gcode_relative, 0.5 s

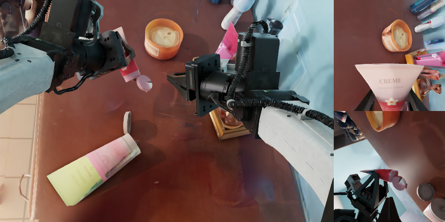R 394 -121 134, 57 61 -55, -58 -16 -80, 0. L 463 -23 102, 48 -60 -64, -7 -75 66, 44. Camera 7 6 699, 48 -17 -86, -8 -99 15

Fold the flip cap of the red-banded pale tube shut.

T1 G91 G1 X1.1 Y1.4 Z-0.9 A-0.1 B0.2 C0.1 S0.0
T2 G91 G1 X-0.6 Y-1.5 Z1.8 A0.0 B-0.6 C-0.5 S33.4
